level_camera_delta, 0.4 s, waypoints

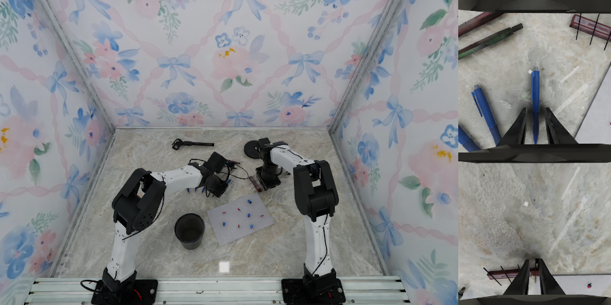R 168 872 518, 0 100 -1, 38 -1 -93, 16. L -26 874 510, 28 91 30, 74 0 -67, 29. Camera 888, 1 78 63, 100 -1 0

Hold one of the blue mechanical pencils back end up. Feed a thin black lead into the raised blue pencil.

R501492500500499500484 L498494499500500501471
